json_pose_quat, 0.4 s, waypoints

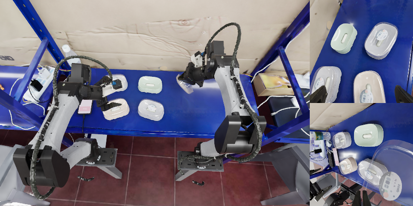R 309 -137 220, 28 63 -72, -8 -73 -67, 5. L 236 144 179, 38 -62 -69, -92 -28 -26, 92. Camera -164 -28 848, 48 0 -88, 4 -100 2
{"right": {"position": [0.309, -0.137, 0.220], "rotation": [0.354, -0.923, 0.088, -0.120], "gripper": 0.005}, "left": {"position": [0.236, 0.144, 0.179], "rotation": [0.128, 0.709, -0.584, 0.373], "gripper": 0.092}}

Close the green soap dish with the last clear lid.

{"right": {"position": [0.303, -0.085, 0.265], "rotation": [0.463, -0.867, 0.180, 0.022], "gripper": 0.000}, "left": {"position": [0.243, 0.114, 0.227], "rotation": [0.172, 0.611, -0.578, 0.513], "gripper": 0.093}}
